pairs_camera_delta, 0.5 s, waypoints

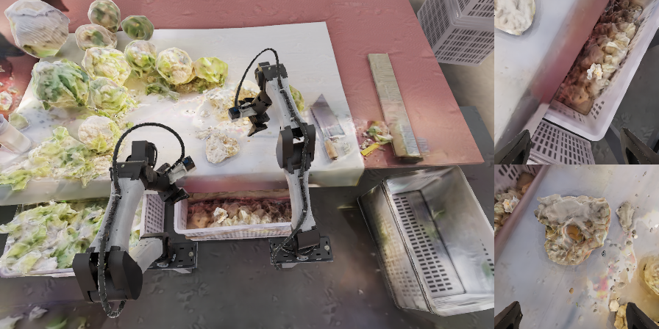R -9 -148 973, -50 51 70, -46 -84 28, 87. L -219 72 875, 39 20 90, 54 74 -40, 79. Camera 945, 0 -46 -89

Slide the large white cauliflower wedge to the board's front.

done
